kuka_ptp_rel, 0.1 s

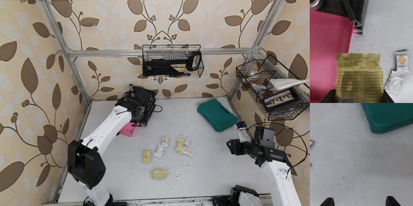R joints -19 47 42 -48 -15 -19, 235 -339 180, 64 5 -76, 8 -100 0, 55. L joints -28 98 95 -62 -8 -14, 372 135 226, 44 -8 -90, -21 -98 -2, 45. Camera -127 76 870, 69 -2 -72, -4 -100 0

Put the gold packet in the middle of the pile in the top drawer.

R: GRIP(55.4)
L: PTP_REL {A1 3.33, A2 1.02, A3 0.73, A4 -0.20, A5 1.64, A6 4.00}
L: GRIP(41.3)
